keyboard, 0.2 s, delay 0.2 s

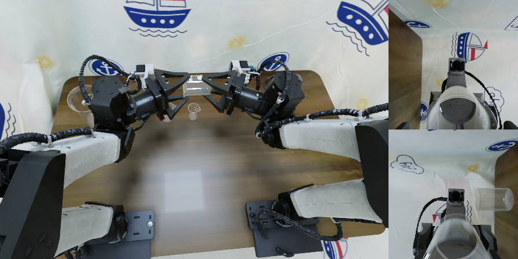R 50 404 324, -94 0 35, 0 100 1, 51. L -5 405 315, 86 2 51, 1 -100 3, 81. Camera 607, 4 90 44, 100 -5 0

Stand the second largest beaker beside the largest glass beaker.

R> x40 L> d1 w1
